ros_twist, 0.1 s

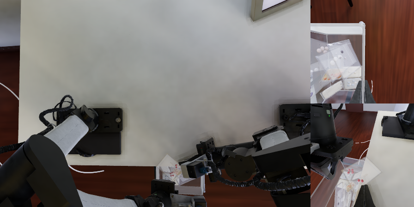R -120 39 12, -20 91 -37, 97 22 3, 0. L -211 71 -36, 1 -28 -96, -100 3 -2, 3. Camera 5 5 709, 6 16 -99, -1 -99 -16

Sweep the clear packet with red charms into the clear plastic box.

right_twist: {linear: {x: 0.000, y: 0.000, z: 0.000}, angular: {x: 0.00, y: 0.00, z: 0.00}}
right_gripper: {position: 0.000}
left_twist: {linear: {x: 0.009, y: 0.075, z: 0.001}, angular: {x: 0.00, y: 0.00, z: 0.00}}
left_gripper: {position: 0.000}
